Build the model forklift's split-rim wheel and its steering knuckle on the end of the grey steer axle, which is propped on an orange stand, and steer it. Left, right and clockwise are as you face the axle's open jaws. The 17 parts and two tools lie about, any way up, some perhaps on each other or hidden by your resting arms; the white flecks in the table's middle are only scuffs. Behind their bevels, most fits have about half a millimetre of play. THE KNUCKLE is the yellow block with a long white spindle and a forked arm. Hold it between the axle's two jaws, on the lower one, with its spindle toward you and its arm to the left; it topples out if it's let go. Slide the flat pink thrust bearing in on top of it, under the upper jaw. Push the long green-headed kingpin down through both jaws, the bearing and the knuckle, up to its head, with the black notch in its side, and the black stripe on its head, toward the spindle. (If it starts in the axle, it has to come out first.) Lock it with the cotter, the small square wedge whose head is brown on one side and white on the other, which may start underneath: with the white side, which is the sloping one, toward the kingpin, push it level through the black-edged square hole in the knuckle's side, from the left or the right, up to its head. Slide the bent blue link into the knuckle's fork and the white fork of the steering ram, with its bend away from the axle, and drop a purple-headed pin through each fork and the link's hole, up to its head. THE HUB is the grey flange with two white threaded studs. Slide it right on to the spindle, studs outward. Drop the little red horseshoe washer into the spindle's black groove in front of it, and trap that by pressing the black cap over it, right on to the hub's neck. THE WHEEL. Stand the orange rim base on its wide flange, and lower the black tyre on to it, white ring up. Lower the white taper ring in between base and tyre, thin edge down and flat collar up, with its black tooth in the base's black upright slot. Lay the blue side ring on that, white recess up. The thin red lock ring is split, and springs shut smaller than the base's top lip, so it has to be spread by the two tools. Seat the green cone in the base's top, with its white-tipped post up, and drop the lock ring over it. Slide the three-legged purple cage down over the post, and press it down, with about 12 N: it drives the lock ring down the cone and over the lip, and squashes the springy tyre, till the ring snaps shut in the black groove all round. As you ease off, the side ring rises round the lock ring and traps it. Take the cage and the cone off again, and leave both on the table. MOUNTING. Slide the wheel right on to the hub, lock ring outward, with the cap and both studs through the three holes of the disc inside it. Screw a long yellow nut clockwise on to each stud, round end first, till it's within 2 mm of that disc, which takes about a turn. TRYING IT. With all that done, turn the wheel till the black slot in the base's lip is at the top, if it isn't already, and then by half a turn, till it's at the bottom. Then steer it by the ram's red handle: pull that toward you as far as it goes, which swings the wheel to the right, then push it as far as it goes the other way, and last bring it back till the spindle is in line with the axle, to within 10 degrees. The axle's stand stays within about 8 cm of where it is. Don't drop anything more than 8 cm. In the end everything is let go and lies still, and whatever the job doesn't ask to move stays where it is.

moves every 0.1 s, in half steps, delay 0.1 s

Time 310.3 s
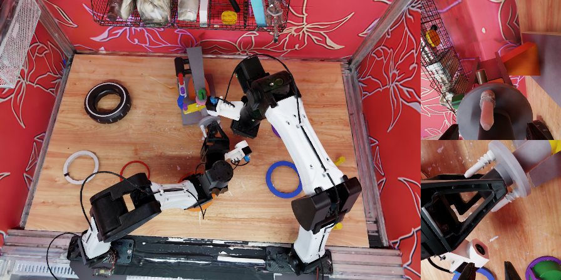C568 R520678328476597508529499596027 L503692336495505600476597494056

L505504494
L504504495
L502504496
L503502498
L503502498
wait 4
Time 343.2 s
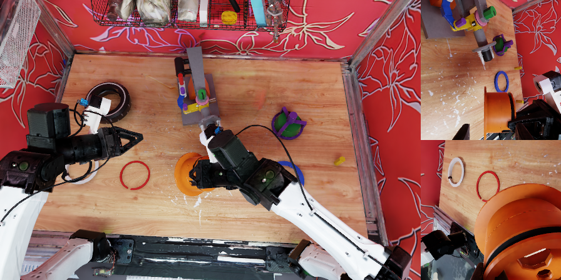C568 R488675293435575516576562520010 L456655312572555542566426485038

R503580498479516446492 L452540513511502557500
R503580498479516446492 L451538517511500557500
R505582494479516446492 L452538516511500557500
R508580491478518444492 L451538517510500556500
R510576490479518446492 L452536519511500554500
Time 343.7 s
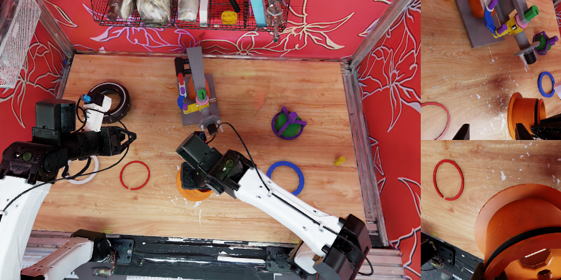C568 R485689293461591510592538510010 L448662317550572548586453480038

R517556489485514456492 L461524512507500540500
R520550487484512459492 L466522511506500538500
R523542487485512461492 L467522510507500535500
R516540488487512462492 L471526512505500534500
R518536487489510468492 L476522508502500526500
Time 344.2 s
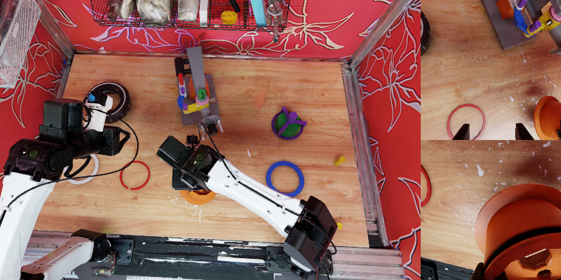C568 R483698293480598505598520503010 L442667320532579553595477477038

R524532485488508471492 L480518507503498523500
R525524486489508473492 L482516506503498520500
R522522489491506474492 L484518505502500519500
R520526487489506473492 L482516506502500519500
R521528484488506474492 L482514506502500519500
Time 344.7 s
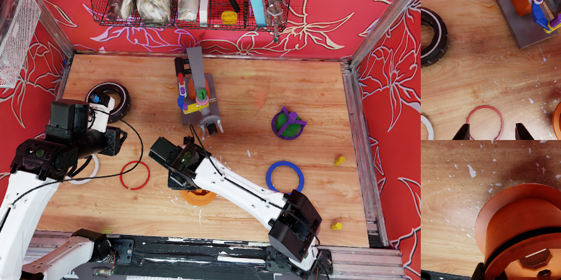C568 R482702293488599503599512500010 L438670322521580556597491477038

R521528484488506474492 L484516505502500519500
R524522485490506477492 L490514503500500513500
R524516485491504479492 L493512500499500508500
R524512485493504480492 L497506500
R522512486494504482492 L499508498
